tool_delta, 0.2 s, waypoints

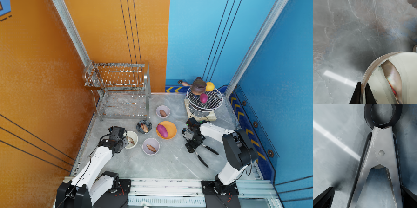R 251 899 352, 4 100 -7, 74 2 68, 94. L -236 835 350, -6 90 44, 86 -18 48, 6. Camera 912, -1 77 63, 100 1 0

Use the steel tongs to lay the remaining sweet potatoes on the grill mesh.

R492501499499494502501 L500500500500500500494
